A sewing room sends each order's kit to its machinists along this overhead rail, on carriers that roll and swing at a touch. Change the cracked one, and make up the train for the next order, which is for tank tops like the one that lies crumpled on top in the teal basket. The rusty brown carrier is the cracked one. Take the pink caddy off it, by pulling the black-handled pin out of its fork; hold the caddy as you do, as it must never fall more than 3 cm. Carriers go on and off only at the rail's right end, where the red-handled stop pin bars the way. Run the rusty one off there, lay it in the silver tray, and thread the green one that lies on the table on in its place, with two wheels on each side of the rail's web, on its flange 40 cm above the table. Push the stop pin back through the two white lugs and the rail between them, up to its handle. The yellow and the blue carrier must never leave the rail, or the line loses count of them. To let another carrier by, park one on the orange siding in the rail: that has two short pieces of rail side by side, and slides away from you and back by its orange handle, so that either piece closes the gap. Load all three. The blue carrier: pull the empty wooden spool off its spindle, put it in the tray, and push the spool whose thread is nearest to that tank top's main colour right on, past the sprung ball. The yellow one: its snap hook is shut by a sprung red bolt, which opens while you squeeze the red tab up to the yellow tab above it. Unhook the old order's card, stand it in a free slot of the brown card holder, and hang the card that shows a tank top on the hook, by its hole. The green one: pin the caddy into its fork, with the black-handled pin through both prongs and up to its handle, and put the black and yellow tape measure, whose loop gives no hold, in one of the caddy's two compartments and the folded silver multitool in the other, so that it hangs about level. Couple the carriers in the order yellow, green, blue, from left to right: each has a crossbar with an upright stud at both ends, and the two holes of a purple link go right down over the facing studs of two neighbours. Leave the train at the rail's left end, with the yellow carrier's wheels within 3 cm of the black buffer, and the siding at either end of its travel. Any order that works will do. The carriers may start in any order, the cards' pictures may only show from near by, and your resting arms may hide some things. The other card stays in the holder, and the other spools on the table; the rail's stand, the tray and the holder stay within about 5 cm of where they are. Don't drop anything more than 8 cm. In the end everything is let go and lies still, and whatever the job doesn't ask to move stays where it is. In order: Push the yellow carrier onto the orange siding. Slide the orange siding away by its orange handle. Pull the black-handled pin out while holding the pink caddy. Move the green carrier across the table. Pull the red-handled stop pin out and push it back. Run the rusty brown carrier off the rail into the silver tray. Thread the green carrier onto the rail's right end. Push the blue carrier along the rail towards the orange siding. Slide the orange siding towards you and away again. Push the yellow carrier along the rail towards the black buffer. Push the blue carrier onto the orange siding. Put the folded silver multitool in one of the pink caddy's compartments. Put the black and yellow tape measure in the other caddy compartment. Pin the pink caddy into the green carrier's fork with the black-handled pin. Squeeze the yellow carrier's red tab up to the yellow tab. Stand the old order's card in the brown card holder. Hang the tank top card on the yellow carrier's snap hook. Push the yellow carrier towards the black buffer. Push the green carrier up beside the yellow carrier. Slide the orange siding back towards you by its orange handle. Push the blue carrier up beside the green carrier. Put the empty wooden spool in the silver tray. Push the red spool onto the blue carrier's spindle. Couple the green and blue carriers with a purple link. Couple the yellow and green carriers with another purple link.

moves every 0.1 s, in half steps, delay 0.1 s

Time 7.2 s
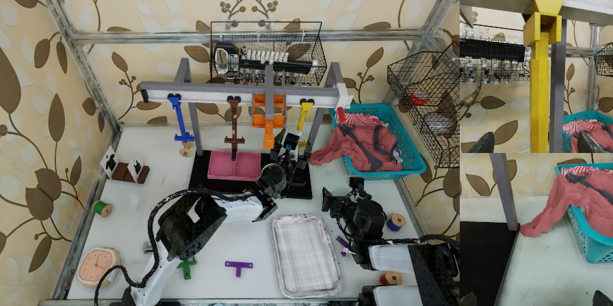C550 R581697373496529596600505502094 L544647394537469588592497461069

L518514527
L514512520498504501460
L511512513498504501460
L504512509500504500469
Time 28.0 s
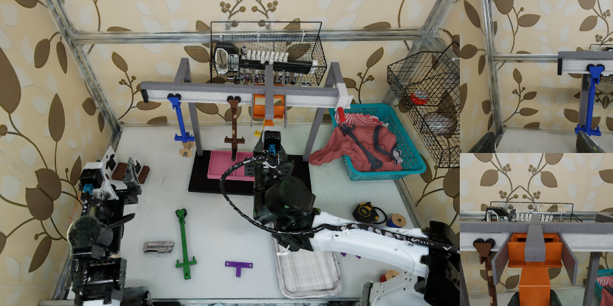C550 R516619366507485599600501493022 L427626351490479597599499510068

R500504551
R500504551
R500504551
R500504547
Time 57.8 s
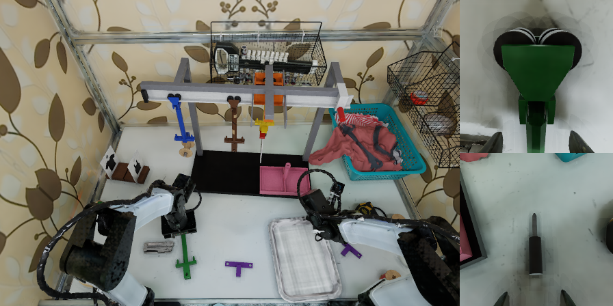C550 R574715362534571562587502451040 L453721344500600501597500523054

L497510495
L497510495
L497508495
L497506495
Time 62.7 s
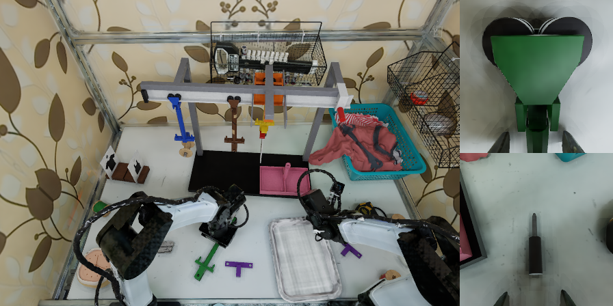C550 R574715362534571562587502451040 L484723338500600501588501453043

L501496502
L503496501
L501496502
L503496501
L503496501
L503496501
L504496503
L504496503
L504496503
L504496503
L504496503
L504498503
L504498503
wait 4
R504486498504498498500 L504486503
R507470497509496496500 L504476503
R516432492521490492500 L503462501
R524408486530486488500 L500454496
R538378477540482481500 L502444495505502502500
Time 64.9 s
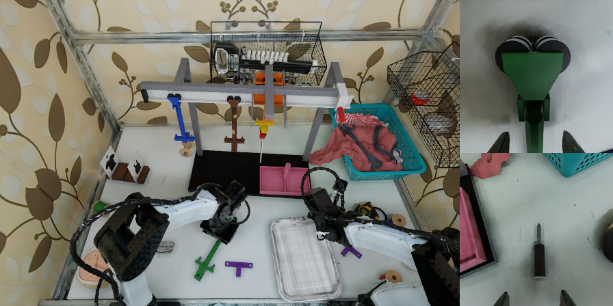C550 R574705362530564571589509455040 L486718340502600503588500453043

R544360476545480474500 L507438497512504503500
R546350475548478470500 L526426507530512501521
R547348477549478467500 L543420519546516498521
R544352481548478466500 L559412534563520496512
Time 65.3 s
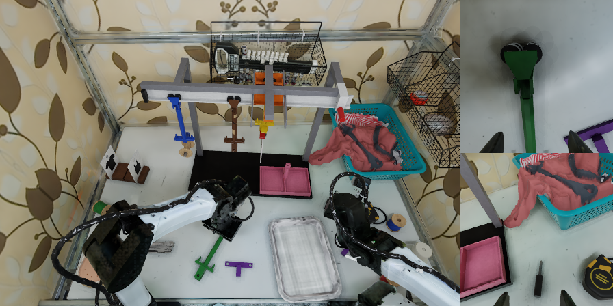C550 R580677359525537590593516468040 L491706340505599515585504447063

R536352483547476464500 L569406546573522494500
R524350486548472466500 L579400562582524491500
R515346490548468466500 L583394571588524488500
R507342492549466472500 L586388576591526487500
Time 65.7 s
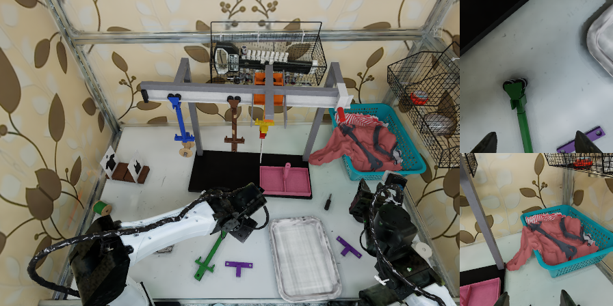C550 R590654354522509597597510477040 L502692344514588546576520439064

R497340493549464474500 L588384575593526486500
R481374494540466478500 L589382573594526488500
R471404496533468482500 L589382568594526488500
R469440500523474487500 L590376565595526485500
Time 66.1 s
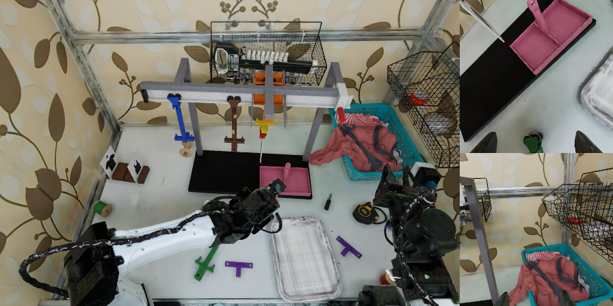C550 R593635353514489598599505486040 L516677353529561574567542439064

R475458499515480490500 L591370565596526482500
R482468500513488494500 L592370562594526483500
R488474499511492495500 L592374557594526483500
R491476500509494496500 L586380549590526483500
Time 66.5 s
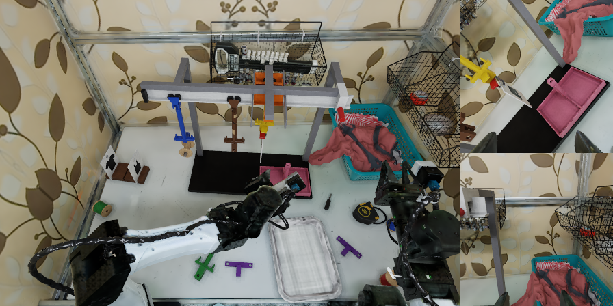C550 R591633353508486599600503493040 L530660362545524586562562451064

R494478501509496496500 L580382541587526482500
R496482500507498497500 L572382534582526482500
R498486501 L571374528579528479500
R501494502 L565372519574528479500
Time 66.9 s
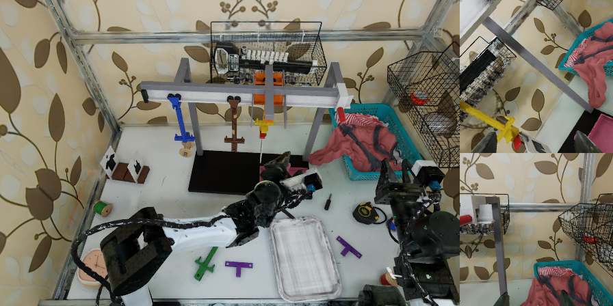C550 R590630353505482598600502495040 L541649369555492583558575468064

L559380511571528481500
L553400508565526484500
R501504502 L552418506561524488500
R501504502 L546438502553522490500
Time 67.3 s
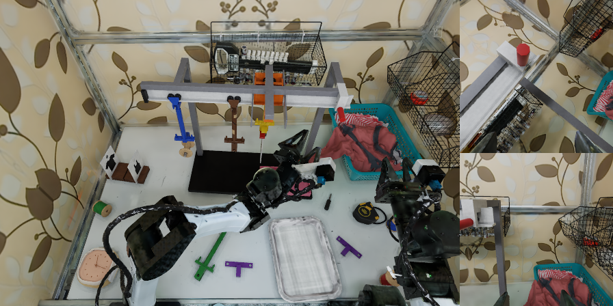C550 R590630353505481598600501495040 L550632373562465570561577484064

L540450500547520492500
L530466497537516493500
L522480496529512495500
L513496496518508496500
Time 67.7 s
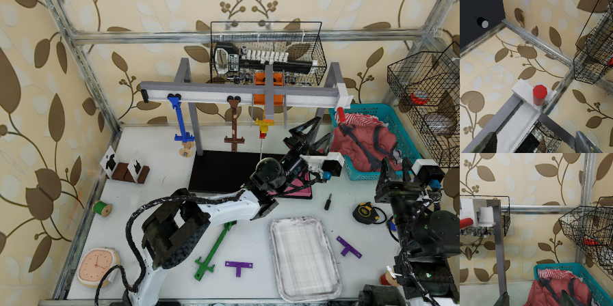C550 R590630353505481598600501495040 L555624374566451557563577494064

L509506496513506498500
L504512500508504498500
L504514503505502497500
L503516505
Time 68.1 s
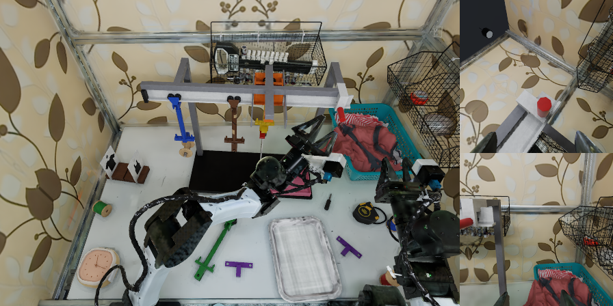C550 R590630353505481598600501495040 L556623373567449554563578495064

L503516505
L503516505
L501508502
L497500499
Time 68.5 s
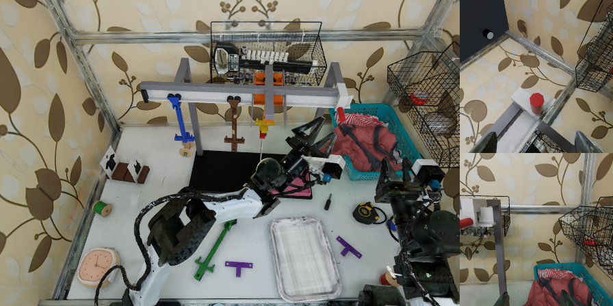C550 R590630353505481598600501495040 L556625374567448553563577496064

L499494498
L499498498
hold
hold
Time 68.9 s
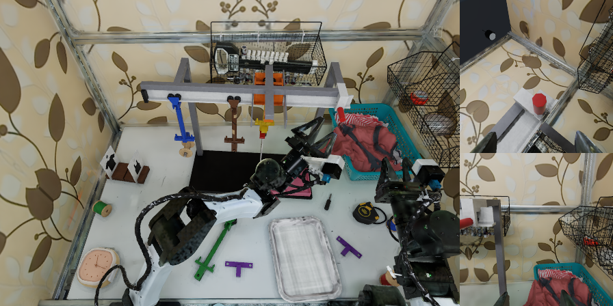C550 R590630353505481598600501495040 L556624374566447553564577497064

hold
L506504504497500504500
L510508506496500506500
L515504508496500506500
L519502511496502506500
L524502513495502504500
L528504516495502504500
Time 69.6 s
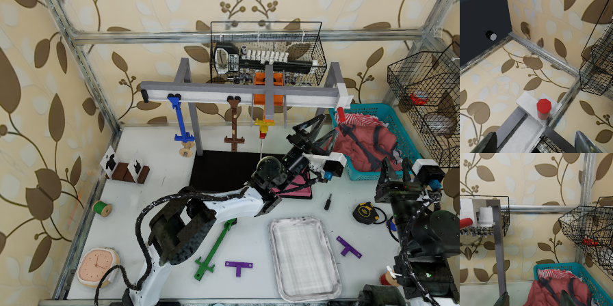C550 R590630353505481598600501495040 L557621374566446552565576497064

L530508516495502507500
L530508516493502508500
L530508516493502508500
L530506516494502505500
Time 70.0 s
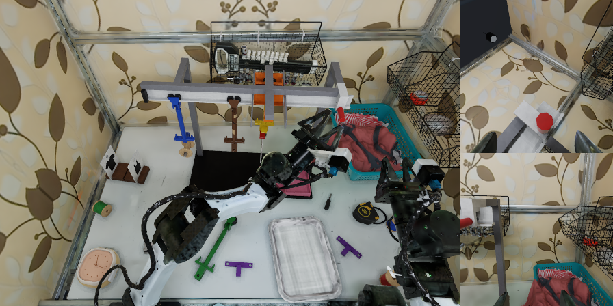C550 R590630353505481598600501495040 L560619376567446551564576497064

L534508515494502505500
L536510514492504506500
L532512511492504506500
L528512511492502506500
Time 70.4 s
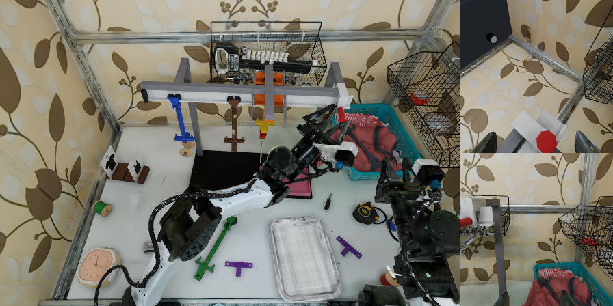C550 R590630353505482598600501495040 L564617378566445551565576497064

L518510509494502505500
L510510506495500504500
L507512505
L508512503
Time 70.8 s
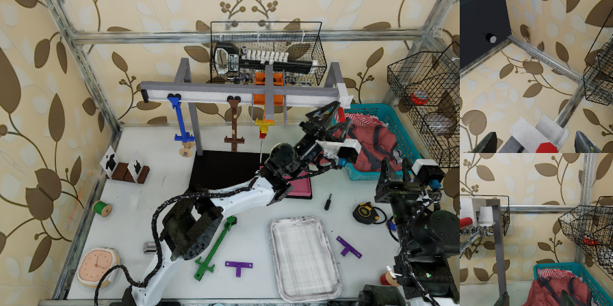C550 R590630353505482598600501495040 L564617379567446551564576497064

L508514503
L510514502
L510514502
L508512503
L506510504
L504506503
hold
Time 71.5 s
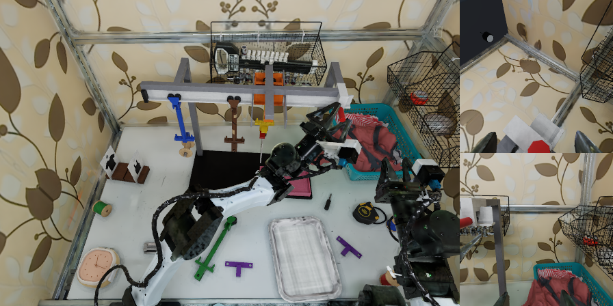C550 R590630353505482598600501495040 L565618380568448552563578496064

hold
L498496501
L497496499
hold
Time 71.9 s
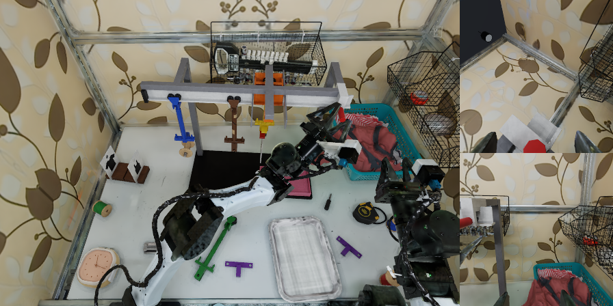C550 R590630353505482598600501495040 L565618380568448552563578496064

L500500500499500498460
L498500501499500498460
L498500501499500498460
L498498501501500497475
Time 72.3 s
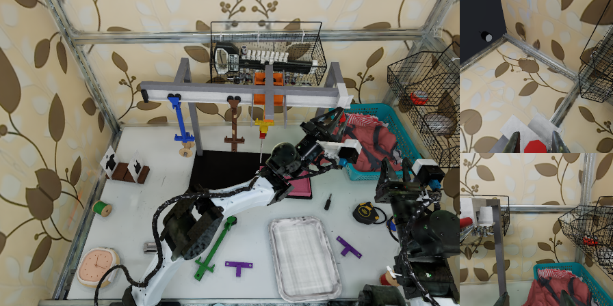C550 R590630353505482598600501495040 L565618380568448552563578495015

L497498499502500499486
L497498499502500499487
L499498498502500499487
L499498498500500500487
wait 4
L499498498
hold
L498500496
L497500495
L497500490
L497500488
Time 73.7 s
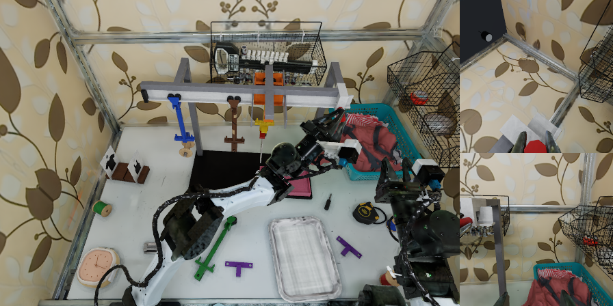C550 R590630353505482598600501495040 L565618380568448552563577495014

L497500486
L497500484
L498500481
L496500478
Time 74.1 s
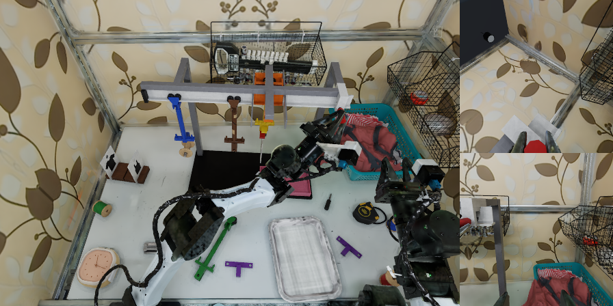C550 R590630353505482598600501495040 L565618378567446551564576496014

L498500477
L498500477
L498500477
L497500475
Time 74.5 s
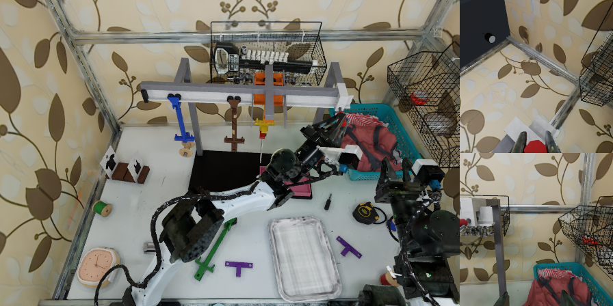C550 R590630353505482598600501495040 L565618375567446551565576496014

L497500475
L498500477
L498500477
L498500477
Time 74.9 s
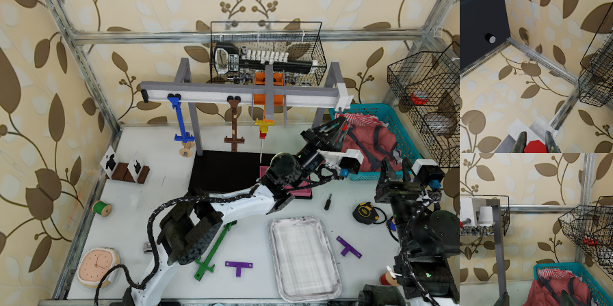C550 R590630353505482598600501495040 L565619372567446551565576496014

L498500472
L498500472
L498498468
L497498466
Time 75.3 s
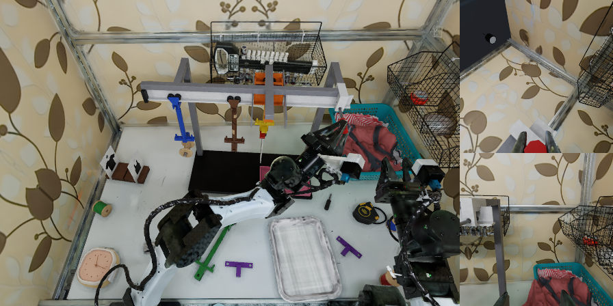C550 R590630353505482598600501495040 L564619369567446551565576496014

L498498463
L497498462
L497498466
L498498468
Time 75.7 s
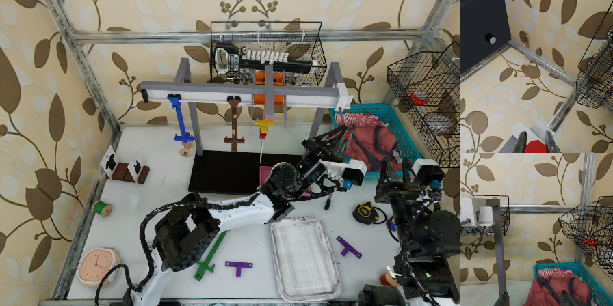C550 R590630353505482598600501495040 L564619365567446552564576496014

L498496472
L496492478
L489480483
L486474489
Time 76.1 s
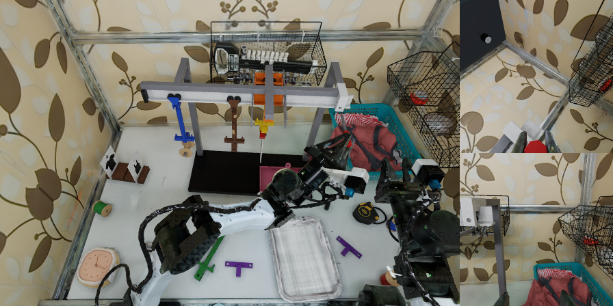C550 R590630353505482598600501495040 L566622362568449552563578494014

L486472489
L486472489
L486472489
L488472488
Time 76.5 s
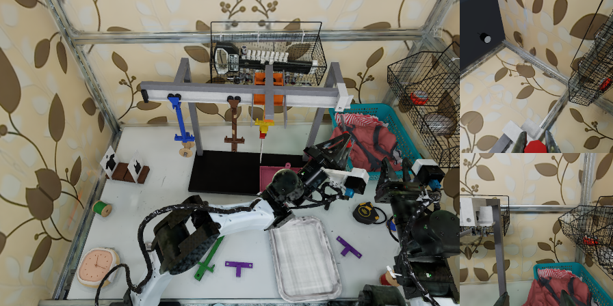C550 R590630353505482598600501495040 L565621362568449553563578495014

L491480491
L500496496
L504510500
L506514504
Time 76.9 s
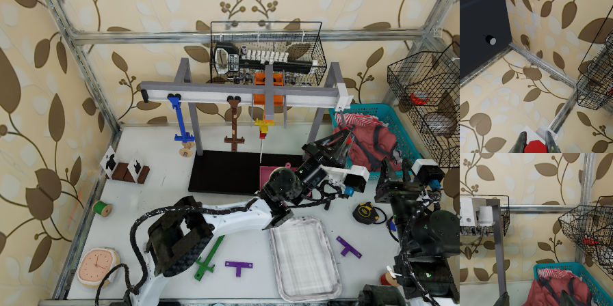C550 R590630353505482598600501495040 L563617361567447552564577496014

L506512504
L504510503
L504508503
L504508503
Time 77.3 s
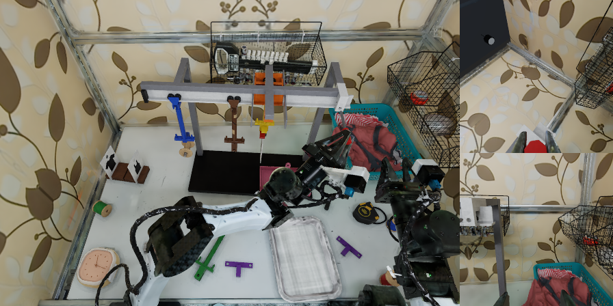C550 R590630353505482598600501495040 L564618361567448552563577496014

L503506501
L503506501
L503506501
L503506501
L503506501
L503506501
L503506501
L503506501
L503506501
L503506501
L503506501
L503504501
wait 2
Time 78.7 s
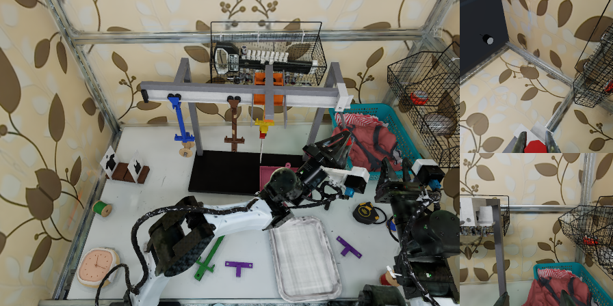C550 R590630353505482598600501495040 L564619361568448552563578496014

L497496499
L497496499
R487502502500498500528 L478494482
R476504505500498500528 L458494465
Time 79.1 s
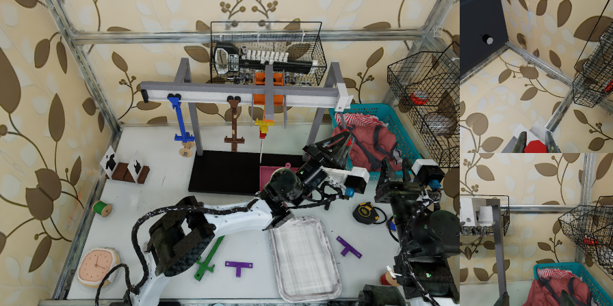C550 R590630353505482598600502495047 L564619361568449552562578495014

R447512515500500500515 L421462485499496498490
R433516522 L385398507504490489490
R412520529500510500500 L357346527506486481490
R412518534503520501500 L346344539505482482490
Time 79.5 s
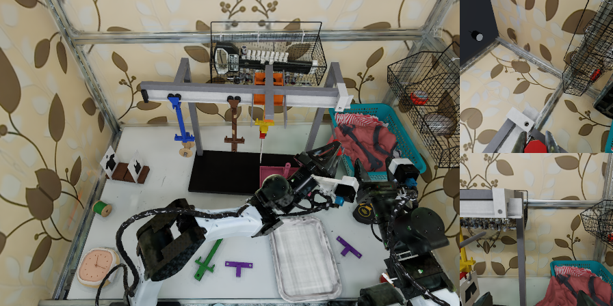C550 R573635357495486599600501505068 L554618360568452556560580496014

R406512535506524504500 L353384531497482488490
R406506535510526506500 L371428518489484496490
R405496533514526511500 L383470506481480502490
R402484532517522516500 L382490500477476502490
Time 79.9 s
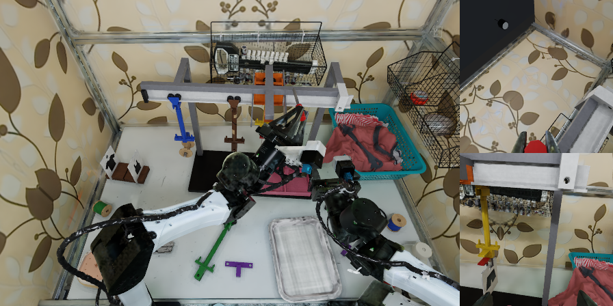C550 R550648365496493600600493503068 L531602365558448563566575502014

R396470533519520520500 L378508492477472502490
R393456532521516525500 L369518492476468501490
R387464533518514523500 L361530498479468502490
R381480534514510520500 L356538501479468502490
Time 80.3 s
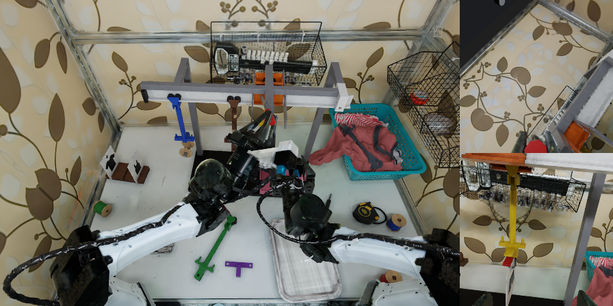C550 R528651371501489599600494498068 L513605363549457576564577503014

R374490534510508515500 L343540507482470504490
R373498535508506512500 L336536506484472503490
R384500532505506511500 L332534502487476504490
R396502528503504507500 L335532494488480503490
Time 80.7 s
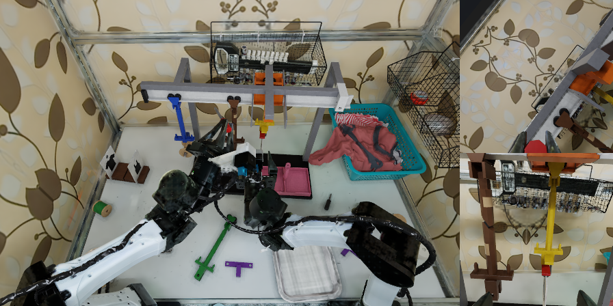C550 R506653378505487599600499495068 L485611365533464587561579509014

R425502519503504505500 L344538480487482506490
R446500513 L353544472486484507490
R471498505 L362554458482482509490
R484494503 L366562449479478508490
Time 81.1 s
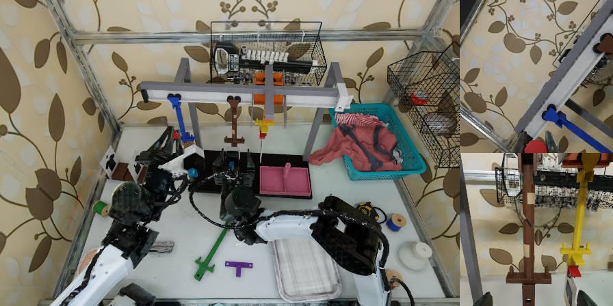C550 R496655381507486599600501493068 L455615362517468593557580518014

R491492500 L388568448478476506490
R491492500 L403572452478476506490
R491492500 L435560463482484504490
R489492501 L456556477481488502490
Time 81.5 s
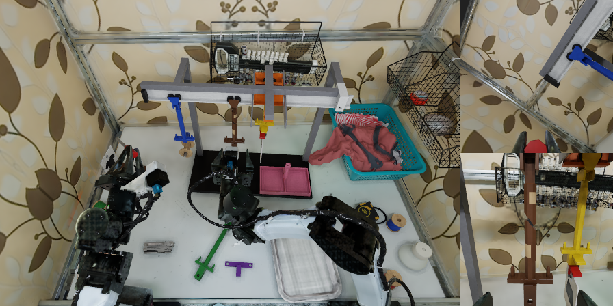C550 R496654381507486599600501493068 L435622353499472596551583524014

R491494500 L484538486487498500490
R493500499 L499522489491504500490
R496504500 L505510493497506499490
L505504493
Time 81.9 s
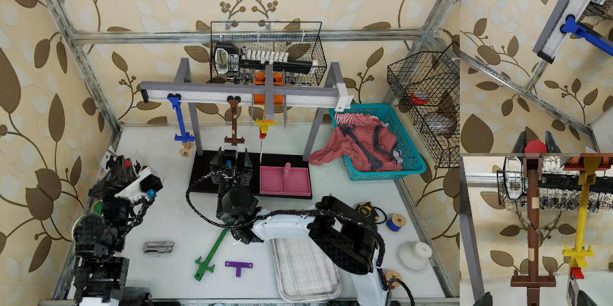C550 R495654381507486599600501493068 L433627352497479598550585520014

L505500491
L504498489
L503496492
L500498496
